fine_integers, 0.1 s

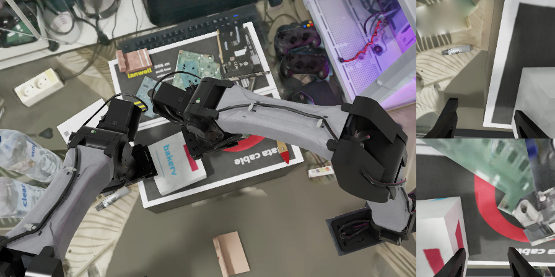R 268 -6 258, -2 -2 -100, 6 -100 2, 52. L 253 180 250, -2 1 -100, 11 -99 -1, 68. Camera 81 56 1038, 25 -7 -97, -28 -96 0
26760,-596,25816,31203,920,-273,5184,25292,18015,25002,-31280,-1760,236,6831

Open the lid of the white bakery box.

26760,-596,25816,31203,920,-273,5264,25203,18015,24901,-31280,-1760,236,7598
